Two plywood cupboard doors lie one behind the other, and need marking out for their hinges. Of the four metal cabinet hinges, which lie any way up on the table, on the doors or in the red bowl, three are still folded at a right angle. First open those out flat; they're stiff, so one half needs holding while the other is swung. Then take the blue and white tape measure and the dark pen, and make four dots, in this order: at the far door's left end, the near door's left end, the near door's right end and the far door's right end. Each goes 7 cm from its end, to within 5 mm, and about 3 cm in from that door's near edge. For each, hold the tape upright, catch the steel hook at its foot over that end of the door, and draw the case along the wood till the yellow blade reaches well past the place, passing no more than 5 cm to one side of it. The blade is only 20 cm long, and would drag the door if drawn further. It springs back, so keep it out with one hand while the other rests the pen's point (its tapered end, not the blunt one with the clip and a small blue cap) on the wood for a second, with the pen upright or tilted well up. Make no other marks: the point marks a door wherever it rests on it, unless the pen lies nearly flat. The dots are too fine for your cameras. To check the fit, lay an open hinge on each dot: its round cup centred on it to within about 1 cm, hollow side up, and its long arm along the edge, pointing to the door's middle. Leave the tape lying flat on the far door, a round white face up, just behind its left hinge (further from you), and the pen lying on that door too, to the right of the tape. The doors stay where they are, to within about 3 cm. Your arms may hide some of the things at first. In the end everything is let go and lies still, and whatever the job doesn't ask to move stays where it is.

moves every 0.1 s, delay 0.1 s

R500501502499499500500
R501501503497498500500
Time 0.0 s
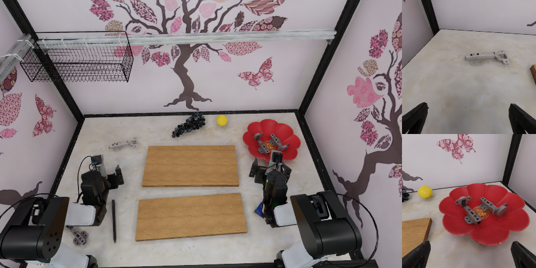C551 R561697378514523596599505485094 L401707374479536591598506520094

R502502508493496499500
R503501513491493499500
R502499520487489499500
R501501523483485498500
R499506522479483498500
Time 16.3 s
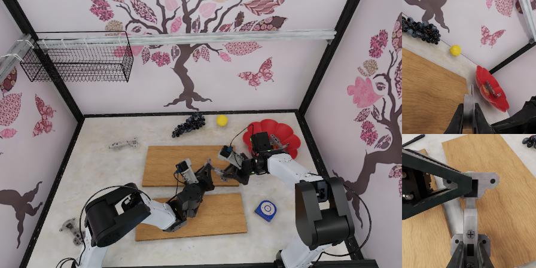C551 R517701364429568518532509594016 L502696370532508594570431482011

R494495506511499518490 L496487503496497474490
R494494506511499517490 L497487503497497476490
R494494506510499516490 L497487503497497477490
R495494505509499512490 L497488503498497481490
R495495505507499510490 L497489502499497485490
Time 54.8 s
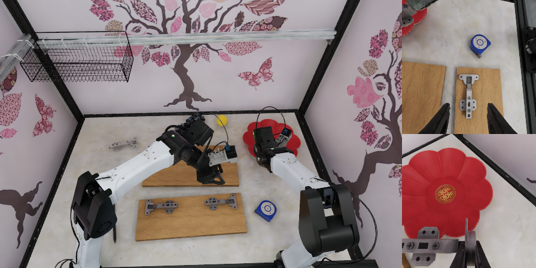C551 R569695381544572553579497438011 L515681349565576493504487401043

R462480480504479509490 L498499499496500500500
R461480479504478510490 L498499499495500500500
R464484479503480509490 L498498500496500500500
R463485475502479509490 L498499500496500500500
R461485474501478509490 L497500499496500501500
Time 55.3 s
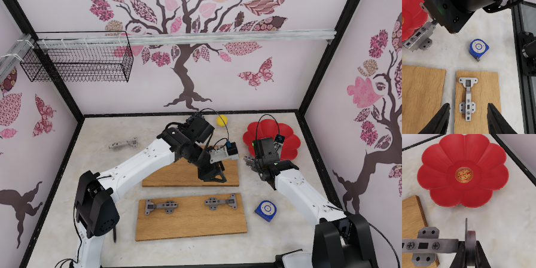C551 R559692371527575561590503457011 L516678350566574492504485401043

R464487475501480509490 L497501498496500501500
R464486474501479509490 L497503498496500501500
R465487474500480509490 L496504498497500502500
R465488474500480509490 L496504499497500502500
R472489481501485508490 L496504499497500502500
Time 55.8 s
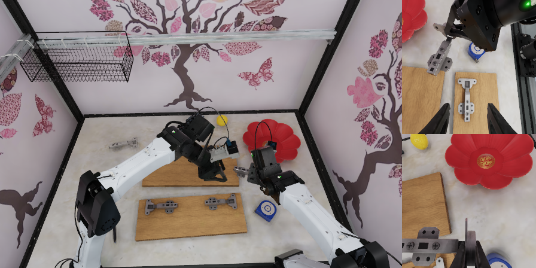C551 R549690361509577563597507478011 L517677350567574490504484401043

R476490484501487508490 L496504499
R478490486501488507490 L496504499
R477489486501488507490 L498502499
R478488487502489507490
R480489489502490507490
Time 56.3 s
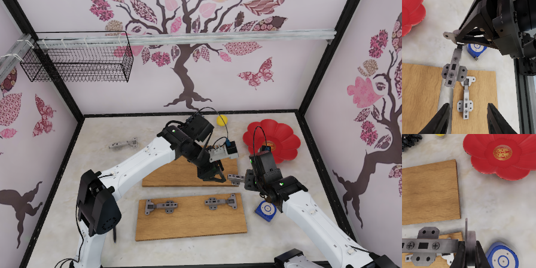C551 R543689355498579561599510490011 L516678349566575489505481402043

R483490491502491507490
R483490491503492507490
R483489491503492507490
R482488490503491507490
R484488493503493507490
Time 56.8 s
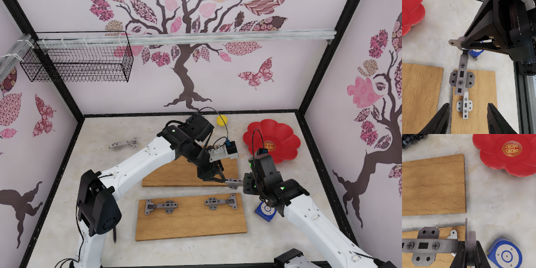C551 R541689352494580560599511495011 L516678349566575488505481402043

R487489495503494506490
R488490497503495506490
R489490498503496506490
R489490498503496506490
R489490498503496506490
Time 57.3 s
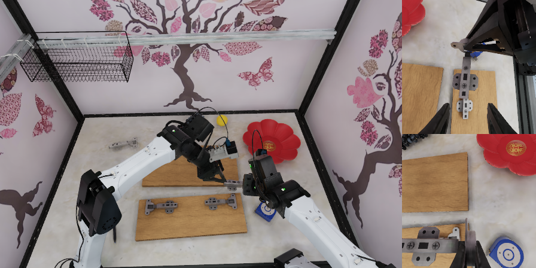C551 R540688351491580560599513498011 L516678349566575489505481402043

R490491498503496505490
R493493500502498503490
R496496501
R498498502
R499498502
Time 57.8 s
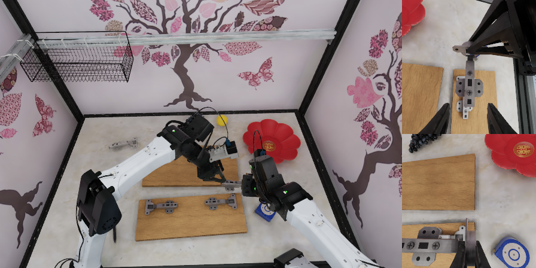C551 R537686350486578561599516502011 L516678349566575488505481402043

R500498502
R500498502
R500498502
R500498502
R500498502
R500498502
R500499502
R500499502
R500499501
hold
R501498501
R501498501
R501498501
R501498501
L501502500
L502504500
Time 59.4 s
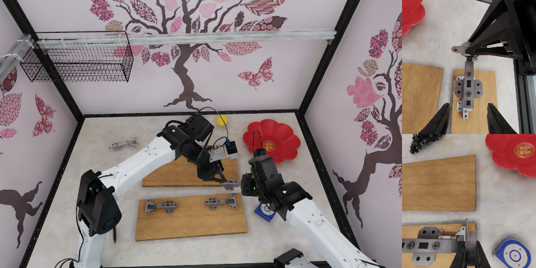C551 R537686350486578561599517502011 L516678349566575488504481402043

L505508499500501499500
L508513498
L511519496498502500500
L512524495
L514526493497501501500
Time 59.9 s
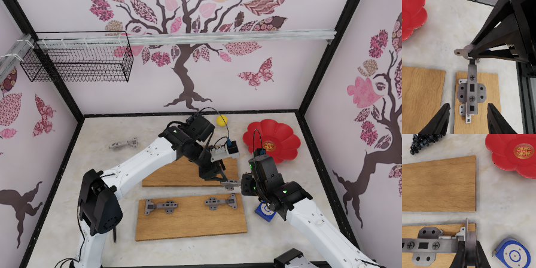C551 R537686350486578562599517502011 L518680351567574489504482402043

L515524492
L513519493
L510516496
L506512497
L502511498
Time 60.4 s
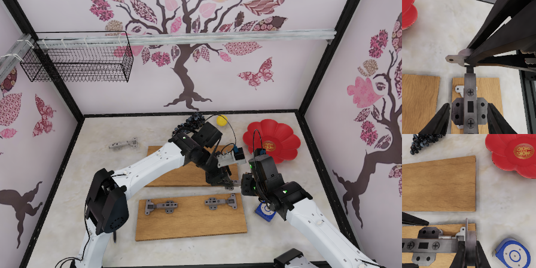C551 R537686350486578562599517502011 L523686349567573487501482402043

L500510497
L499510497
L499510497498499502500
L499510496498499502500
L499508497
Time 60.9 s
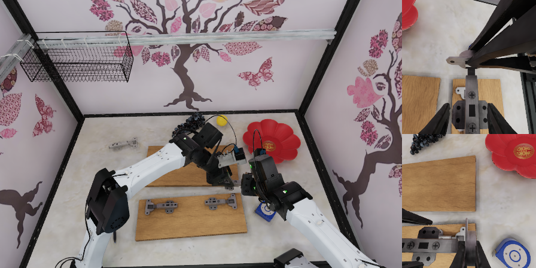C551 R537686350486578562599517502011 L523687349567573487502481402043

L499505498
L500501500500499501460
L499500501501499500460
L499500501501500500478
L499500501501500500485
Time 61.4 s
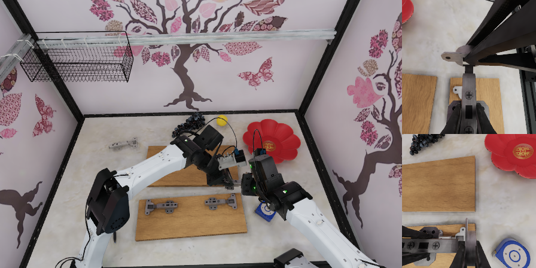C551 R537686351486578562599517501011 L524689348567573486503480402016

L498499501501500501485
L498499501501500501485
L498499501
L498499501
L498499501
hold
R499500499500499502490 L499499500501500499490
R499500500500500504490 L499500500501500498490
R500501499500500507490 L499501500501499494490
R500501499500501511490 L499503499501498491490
R500501499501502515490 L499504497501498487490
